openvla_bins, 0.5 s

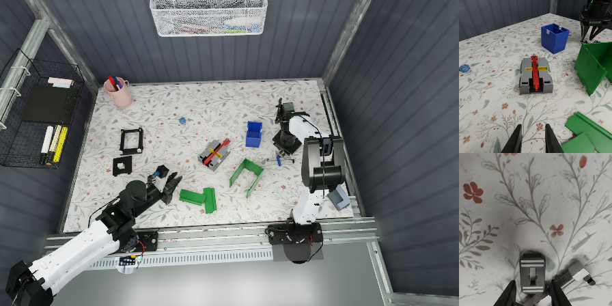R 234 -12 1058, 8 40 91, 73 60 -33, 34. L -189 86 892, 61 -47 64, 76 58 -29, 22. Camera 965, 0 -46 -89

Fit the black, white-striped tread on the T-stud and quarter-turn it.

129 131 135 128 128 128 91 128 128 128 128 128 128 59
